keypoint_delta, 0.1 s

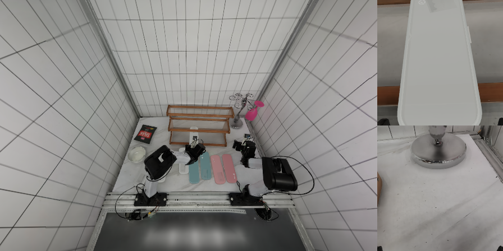R 419 799 509, 17 41 90, 98 1 -19, 93. L 42 835 494, 6 57 82, 100 2 -8, 87. Camera 889, 0 76 65, 100 0 0

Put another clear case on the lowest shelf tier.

R500500500 L490477458500500502491501498
